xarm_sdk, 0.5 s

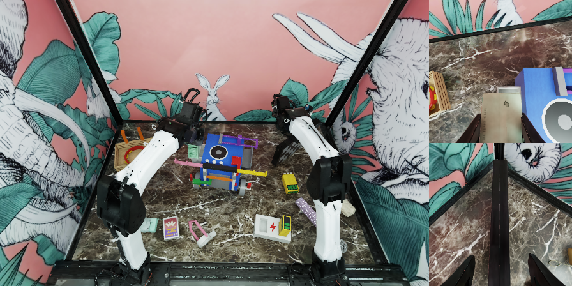R 524 -302 175, 42 -56 -72, -78 -62 2, 59. L 452 138 229, 63 -7 -77, -16 -99 -3, 39. Camera -122 55 888, 63 0 -77, 0 -100 1
right.set_servo_cartesian([523.7, -301.9, 174.8, 178.6, -44.2, -50.8])
right.set_gripper_position(530)
left.set_servo_cartesian([452.3, 137.6, 228.9, -177.6, -39.2, -10.5])
left.set_gripper_position(353)

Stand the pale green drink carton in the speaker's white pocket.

right.set_servo_cartesian([523.7, -301.9, 174.8, 178.5, -44.2, -50.7])
right.set_gripper_position(534)
left.set_servo_cartesian([462.6, 129.9, 241.9, -179.5, -43.9, -9.3])
left.set_gripper_position(260)
